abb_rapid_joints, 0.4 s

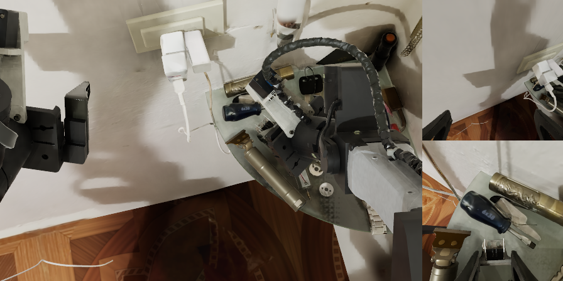R joints 11 105 51 -6 -26 -36, 372 -81 14, 36 51 -78, 81 -58 -1, 37. L joints -23 53 65 -49 -19 -12, 273 173 295, 82 1 -57, -1 -100 -3, 93. Camera 53 -31 807, 34 5 -94, 13 -99 0
T_ROB_R: MoveAbsJ [11.2,104.5,51.1,-6.5,-25.7,-36.0], vmax, fine, tool0;
T_ROB_R: g_MoveTo 36.6;
T_ROB_L: MoveAbsJ [-23.2,53.2,65.4,-49.4,-19.4,-12.3], vmax, fine, tool0;
T_ROB_L: g_MoveTo 93.2;

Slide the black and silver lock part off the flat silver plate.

T_ROB_R: MoveAbsJ [12.2,104.2,50.7,-5.6,-25.6,-35.7], vmax, fine, tool0;
T_ROB_R: g_MoveTo 35.5;
